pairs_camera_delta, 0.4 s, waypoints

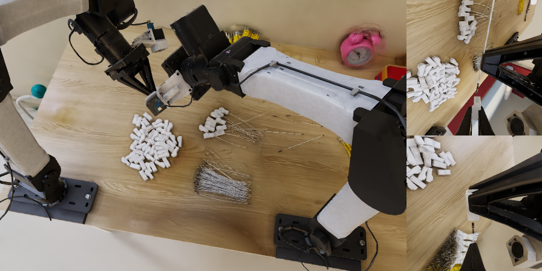R -67 -135 662, -50 -8 86, -57 -71 -40, 0. L -117 -99 646, 57 71 40, 60 -2 -80, 9. Camera 704, 0 -41 -91

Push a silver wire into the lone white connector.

R: position x=-9 y=+7 z=-6 rotation rx=+0.2 ry=-1.4 rz=-2.1 grip=-1 | L: position x=+0 y=-1 z=+0 rotation rx=+0.3 ry=+0.0 rz=-0.1 grip=-9
